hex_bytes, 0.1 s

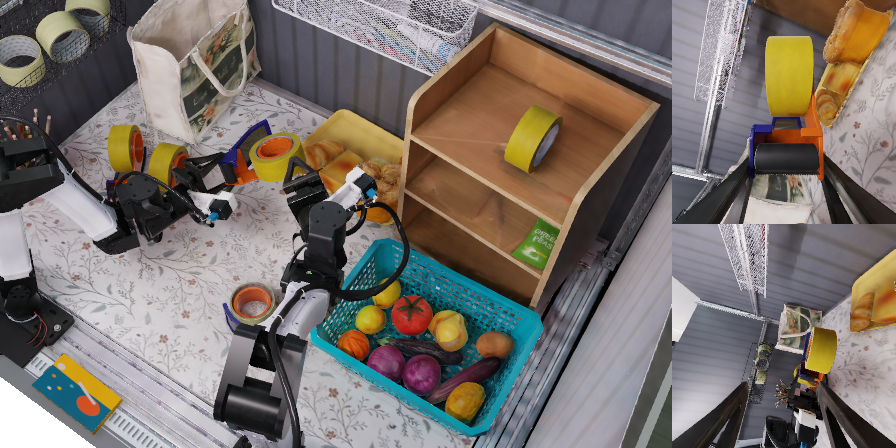R -66 978 813, -26 2 96, 25 97 5, 71. L -225 1092 921, 73 -1 68, 23 94 -23, 60. Camera 1248, 0 81 59, 100 1 0

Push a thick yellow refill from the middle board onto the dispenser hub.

83B79D7C98537F17A13387EE8167F97F07E2783C8D
